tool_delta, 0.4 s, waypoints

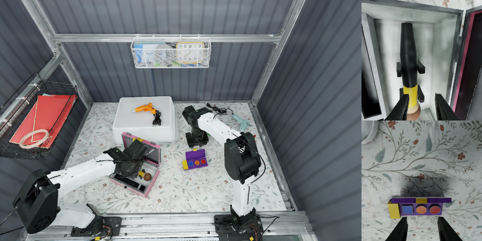R 73 768 470, 0 100 4, 98 -1 18, 38. L -222 800 365, 0 94 33, 38 -30 87, 34. Camera 867, -1 77 64, 100 1 0

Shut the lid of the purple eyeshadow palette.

R500500500500500500501 L507503467502500500499
